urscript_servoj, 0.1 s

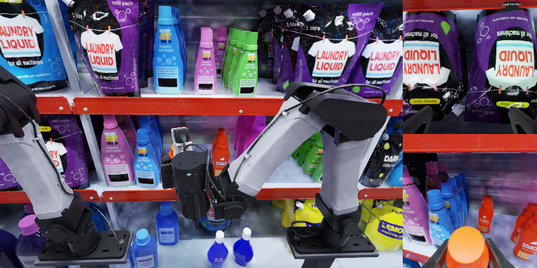R joints 94 106 50 51 79 5, 133 87 196, 96 26 -3, 26 -96 0, 42. L joints 95 94 82 -87 56 -78, 110 588 225, 83 -1 -56, 2 100 0, 92. Camera -326 40 519, 87 -3 -49, -3 -100 1
servoj([1.6476, 1.8531, 0.8799, 0.8883, 1.3765, 0.0887]) # right
rq_move(137) # right
servoj([1.6646, 1.6456, 1.4329, -1.5180, 0.9800, -1.3597]) # left
rq_move(0) # left

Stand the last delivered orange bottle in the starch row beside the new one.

servoj([1.5941, 1.9331, 0.9015, 0.9672, 1.3558, 0.0553]) # right
rq_move(255) # right
